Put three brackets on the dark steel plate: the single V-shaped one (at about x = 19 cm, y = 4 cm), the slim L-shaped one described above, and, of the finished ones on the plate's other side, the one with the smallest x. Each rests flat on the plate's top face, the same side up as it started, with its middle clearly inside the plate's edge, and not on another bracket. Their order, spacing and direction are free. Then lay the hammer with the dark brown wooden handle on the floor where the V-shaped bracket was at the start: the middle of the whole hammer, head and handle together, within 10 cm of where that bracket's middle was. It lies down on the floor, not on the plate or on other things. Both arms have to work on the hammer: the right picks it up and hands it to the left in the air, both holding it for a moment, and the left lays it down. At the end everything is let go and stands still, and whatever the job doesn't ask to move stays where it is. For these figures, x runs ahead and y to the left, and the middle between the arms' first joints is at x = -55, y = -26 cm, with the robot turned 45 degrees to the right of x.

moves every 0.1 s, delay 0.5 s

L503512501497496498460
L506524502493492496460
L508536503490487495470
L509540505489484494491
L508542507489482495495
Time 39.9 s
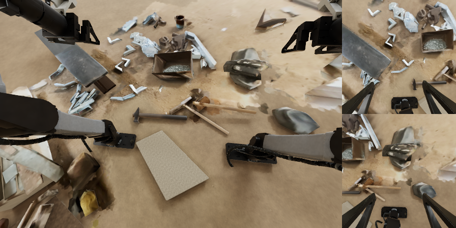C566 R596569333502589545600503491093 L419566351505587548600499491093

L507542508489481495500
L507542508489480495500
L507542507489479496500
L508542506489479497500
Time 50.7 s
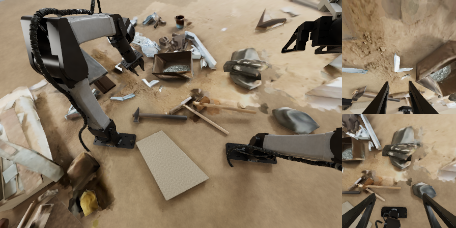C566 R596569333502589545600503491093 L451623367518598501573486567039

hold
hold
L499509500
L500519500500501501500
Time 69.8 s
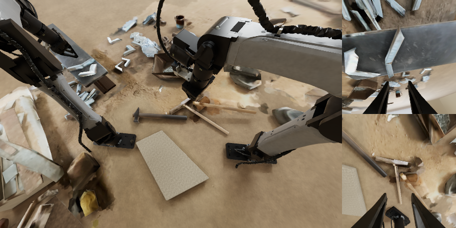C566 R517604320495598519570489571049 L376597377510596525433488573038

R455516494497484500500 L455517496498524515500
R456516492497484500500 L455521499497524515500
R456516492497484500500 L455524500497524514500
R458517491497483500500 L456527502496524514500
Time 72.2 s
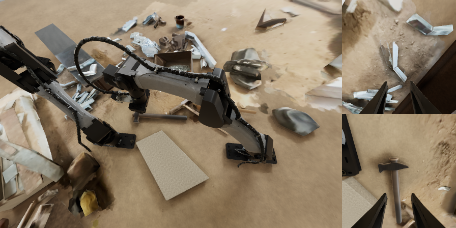C566 R458625314485599505514497599049 L327623365485598510515492599044

R502507494498498497500 L493503505501501503500
R502506494498498498500 L494503505
R501504496 L497503503
R501501498 L499503501
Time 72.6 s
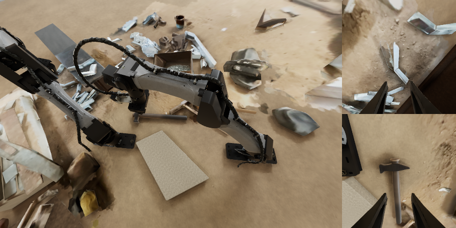C566 R458626313485599504513498599049 L326625365486599509516493598044

L501503500
L502504500
L502503500
L502502500
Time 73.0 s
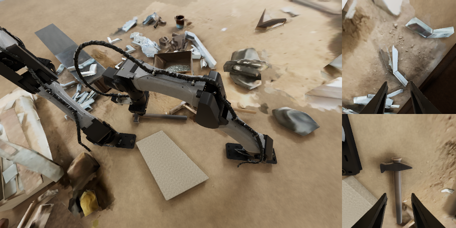C566 R458627312487599503512499599049 L324625366483598510517493598044

L502501500
hold
hold
hold
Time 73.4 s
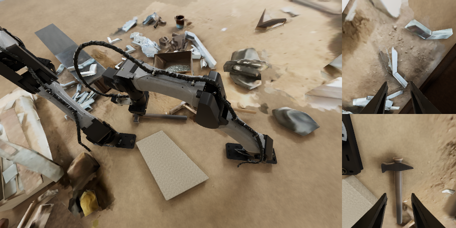C566 R458627312487599502511499599049 L324625366482598511518492598044

hold
R499498501 L500510498497500498500
R499498501 L499519496495501497500
R499498501 L498529496494501496500
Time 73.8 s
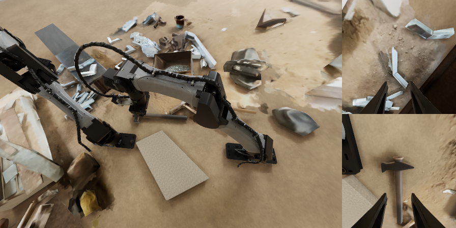C566 R459628312488599502511500599049 L324625366482598510518493598044

R499498500 L498533495493501496500
L497527497495501498500
L496521499
L496513500
L495510501
L495506502
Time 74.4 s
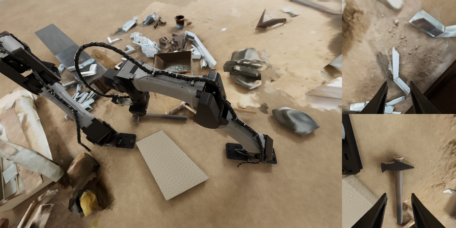C566 R459628312488599502511500599049 L323633366486599506518497598044

L494502502
L496501501501500501479
L496499501501500501479
L497498500501500501489
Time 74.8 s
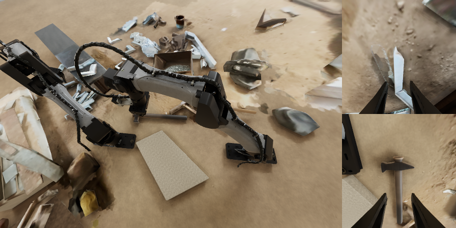C566 R459628312488599502511500599049 L324641364489599501518501598044

L497498500
L497499500
L497499500
L498499500501500501482
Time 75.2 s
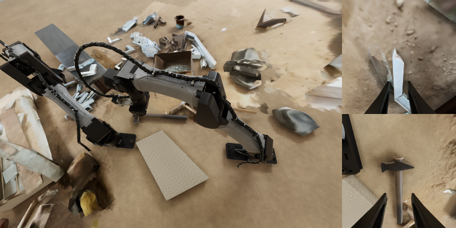C566 R459628312488599502511500599049 L323643365488599502519500598030

L498499499500500500482
L499499499500500500491
L499498499500500500492
L499498499500500500492
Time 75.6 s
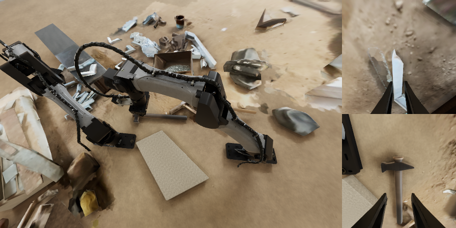C566 R459628312488599502511500599049 L323643365488599502519500598024

L499498499
L499488499501500501490
L499479500502500502490
L500461502504500505490
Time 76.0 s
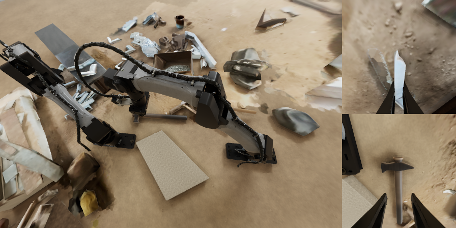C566 R459628312488599502511500599049 L323643365487599503519500598014

L501442503507500507490
L500423504510501510490
L500413505512501512490
L500414504513501513490
L503422502513501511490
L504435502511501509490
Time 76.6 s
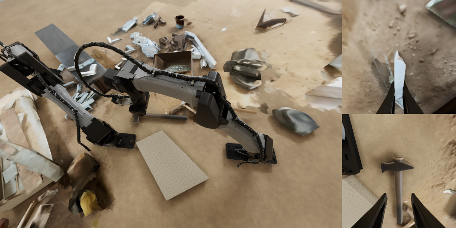C566 R459628312488599502511500599049 L322641364487599503519500598014

L502443504511501508490
L503460505508502506490
L503471505506502504490
L504477505505502503490
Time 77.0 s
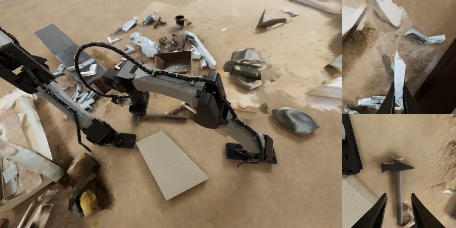C566 R459628312488599502511500599049 L321618365476596513519492598014

L503479505505501503490
L503479505505501503490
L503479505505501503490
L503480504505501502490
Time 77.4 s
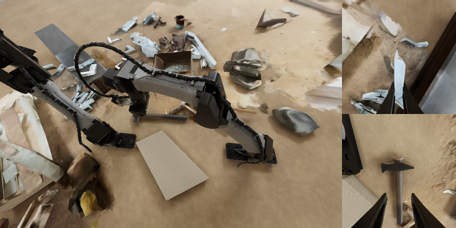C566 R459628312488599502511500599049 L321607364470593518520487597014

L502485504504501502490
L501493503
L501500502
L500503502
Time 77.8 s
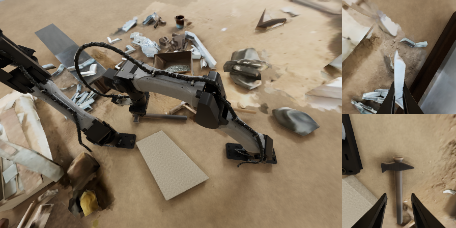C566 R459628312488599502511500599049 L321605364469593519520487597014

L500504502
L500504501
L499504501
L500504500
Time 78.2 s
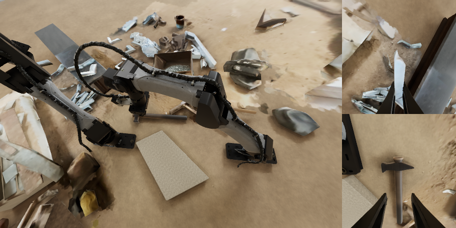C566 R458627312488599502511500599049 L322600365468592523521483596014

L500504500
L500504500
hold
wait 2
L511501505499500498490
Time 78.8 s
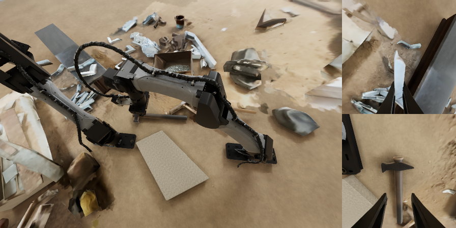C566 R458627312488599502511500599049 L322600365467591524522483596014

L521502510499500497490
L532502515499500495490
L540501517498500494490
R500510500499500498500 L542495517499499494490
R500519500499499497500 L542492514499498494490
R500530500499499496500 L542493511499497494490
R499541500498499495500 L542495510498497493490
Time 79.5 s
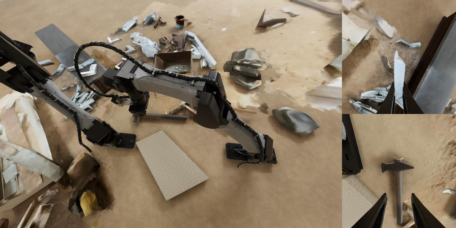C566 R458627312488599502511500599049 L324602367469592523522483596014

R500546500498499495500 L542497510498497493490
R499547500498498495500 L542497511497497493490
R500544500498498495500 L541498512497497493490
R499539500499499496500 L541499512497497492490
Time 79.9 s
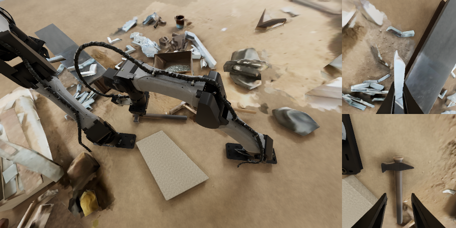C566 R458628312488599502511500599049 L336602375474594524524483596014

R500533499499499497500 L534509510495496492490
R501529499499499497500 L528523506493496491490
R501523500499499497500 L517532501491496491490
R500519500499499497500 L510535496490497492490
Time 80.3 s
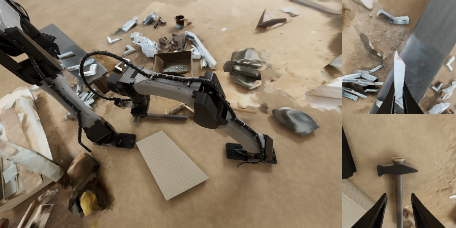C566 R458634312489599501511500599049 L349602380480595522523483596014

R500518500499499497483 L506529494491497494490
R501518500499499497483 L504521495493498495490
R501516500499499497469 L504516494495498496519
R501511500499499498478 L504515495495499496519
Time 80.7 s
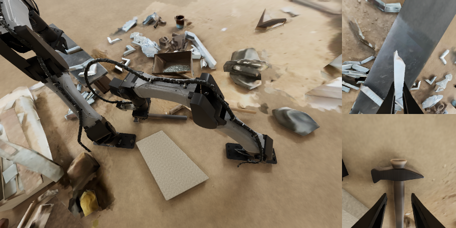C566 R458639312490600501510500599049 L359601386484596522522481596014

R500505500500499499485 L503514495495499497515
R500504500500499499485 L503511496496499497500
R500504500500499499485 L502511496496499497500
R500504500 L502511496496499497500
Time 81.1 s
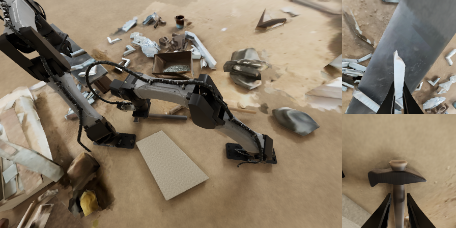C566 R458642312491600500510501599029 L360606386487597519520484597016

R503493499500500500490 L502499497499499500500
R505481498500500501490 L501484499503499502500
R510461496500500502490 L503464499509500504500
R515440494500500504490 L506448498513501505500
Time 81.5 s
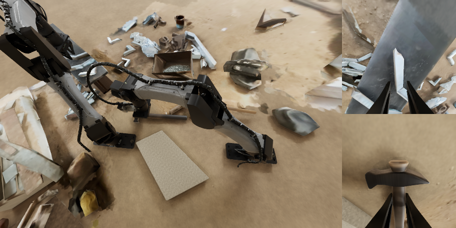C566 R458642311492600500510501600026 L360607385488598518520485597032

R518427497497502506490 L513443496515503503530
R512431499498502508490 L510452498514503503530
R508429502496505511490 L514463497512504500516
R507436505495506511490 L515475498510505498500
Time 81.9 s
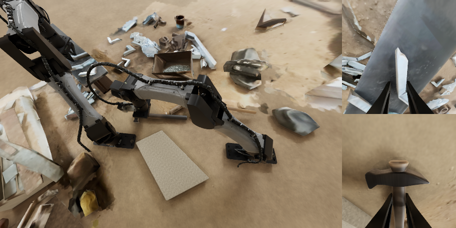C566 R458642311492600500510501600026 L360609385489598515519487597032

R511435509490511511490 L524479496510508494500
R513431513487515513490 L532475494513510491500
R513430514484519515490 L538470492515512490500
R514435514482520516490 L540468492517513489500
